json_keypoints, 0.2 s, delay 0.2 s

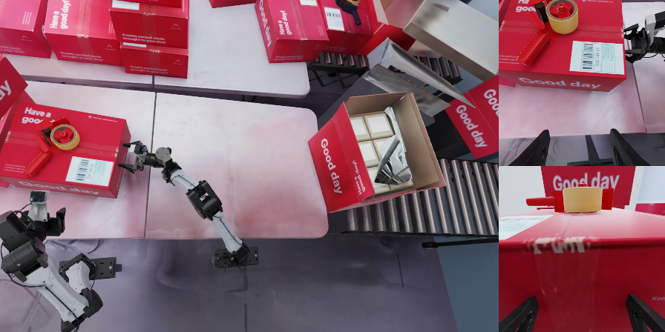R 458 179 116, 18 98 -2, 98 -18 -3, 89. L 189 351 329, 67 -5 -74, -8 -100 -1, 62. Camera -9 -23 1415, 29 -25 -92, -8 -97 24
{"right": {"points": [437.2, 60.6, 118.5, 404.7, 188.4, 117.7, 512.2, 169.0, 115.0]}, "left": {"points": [108.8, 357.1, 418.5, 185.6, 310.2, 329.3, 192.4, 391.5, 329.7]}}

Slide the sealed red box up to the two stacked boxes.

{"right": {"points": [420.1, 100.4, 121.6, 387.5, 228.2, 121.8, 495.3, 208.8, 119.6]}, "left": {"points": [108.9, 357.1, 418.4, 185.6, 310.2, 329.1, 192.4, 391.4, 329.5]}}
